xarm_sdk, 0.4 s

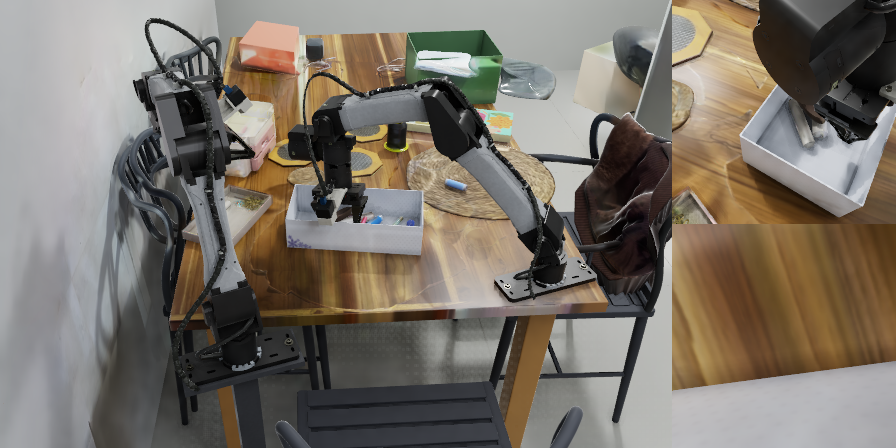R 259 33 45, -26 4 -96, 57 81 -12, 66. L 359 199 205, 1 -84 -55, -99 -8 10, 20. Camera -790 398 873, 76 -26 -60, -33 -95 -1
right.set_servo_cartesian([259.0, 32.9, 45.2, -173.1, -13.6, 143.4])
right.set_gripper_position(606)
left.set_servo_cartesian([358.9, 199.3, 204.9, 169.3, -56.3, -76.7])
left.set_gripper_position(183)

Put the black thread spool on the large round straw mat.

right.set_servo_cartesian([260.9, 31.5, 24.5, -173.7, -13.2, 144.1])
right.set_gripper_position(617)
left.set_servo_cartesian([359.0, 199.3, 205.1, 169.4, -56.3, -76.8])
left.set_gripper_position(189)
